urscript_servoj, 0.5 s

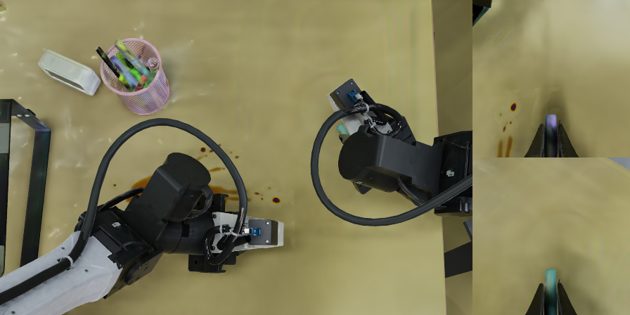R joints 61 85 30 -3 29 34, 220 -174 41, 65 17 -74, 30 -95 3, 12. L joints -60 105 52 -2 30 44, 131 4 43, -19 -67 -71, -93 36 -9, 12. Camera 5 2 873, 28 -1 -96, -32 -94 -8
servoj([1.0583, 1.4811, 0.5249, -0.0593, 0.5043, 0.6011]) # right
rq_move(222) # right
servoj([-1.0504, 1.8411, 0.9012, -0.0368, 0.5271, 0.7610]) # left
rq_move(221) # left

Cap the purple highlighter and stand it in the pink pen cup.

servoj([0.7542, 1.4937, 0.7496, -0.3643, -0.4148, 0.1272]) # right
rq_move(255) # right
servoj([-1.1238, 1.6711, 0.7667, 0.1705, 0.1562, 0.5626]) # left
rq_move(255) # left
